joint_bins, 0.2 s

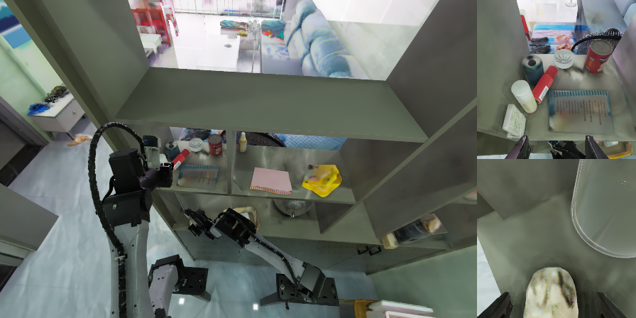R joints 59 183 112 26 -1 0, 308 273 24, 36 61 -71, 86 -51 0, 71. L joints 19 52 66 -48 15 9, 275 276 617, 85 1 -53, 1 -100 1, 47. Camera -81 31 1127, 62 1 -79, 6 -100 3

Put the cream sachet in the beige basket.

128 131 132 128 128 128 196 128 128 128 128 128 128 129
